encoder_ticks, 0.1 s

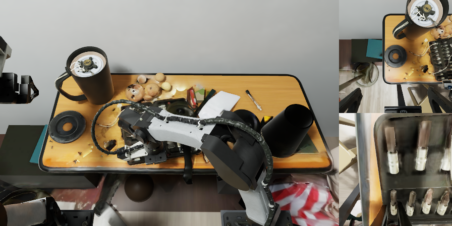R joints 56 118 82 -54 1 -43, 211 10 21, 0 -2 -100, 99 16 0, 16. L joints 13 76 97 -84 7 11, 270 343 312, 46 -1 -89, 0 -100 1, 93. Camera -78 -37 826, 49 0 -87, 0 -100 0
2685,3390,2977,1429,2055,1555,16,2200,2915,3157,1088,2124,2179,93

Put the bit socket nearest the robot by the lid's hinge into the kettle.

2685,3390,2977,1429,2055,1555,16,2200,2915,3157,1088,2124,2179,93
